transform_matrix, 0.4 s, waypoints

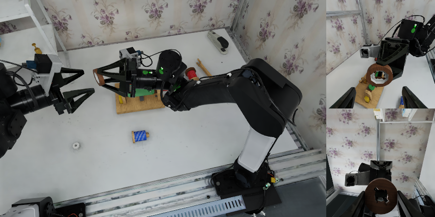R 293 70 274, 14 98 16, 2 15 -99, 47. L 278 120 282, 36 -92 -14, -93 -35 -5, 70. Camera -115 -8 712, 52 -12 -84, -21 -98 0
right matrix: 0.990 0.017 0.139 0.293 -0.140 0.154 0.978 0.070 -0.004 -0.988 0.155 0.274; gripper: 0.047
left matrix: -0.001 -0.935 0.355 0.278 -0.146 -0.351 -0.925 0.120 0.989 -0.053 -0.136 0.282; gripper: 0.070

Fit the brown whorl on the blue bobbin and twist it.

right matrix: 0.990 0.015 0.139 0.293 -0.140 0.155 0.978 0.070 -0.007 -0.988 0.155 0.274; gripper: 0.001
left matrix: -0.010 -0.932 0.363 0.290 -0.145 -0.358 -0.922 0.088 0.989 -0.062 -0.132 0.278
